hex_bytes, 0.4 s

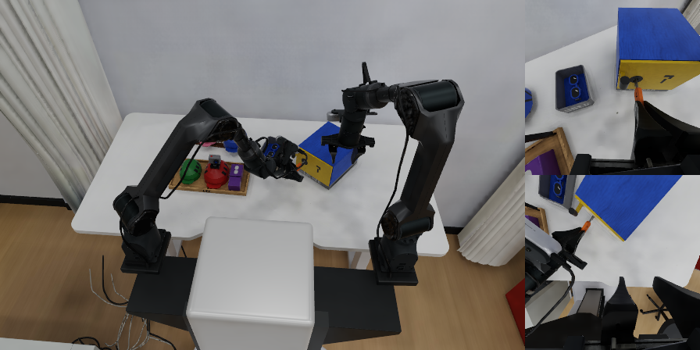R 234 762 748, -1 100 4, 100 1 -4, 50. L 103 899 834, 52 66 55, 74 -2 -67, 5. Camera 983, 0 74 67, 100 0 0

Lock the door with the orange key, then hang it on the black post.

8008008008008008007F46D47E06BE8087E581EFFF
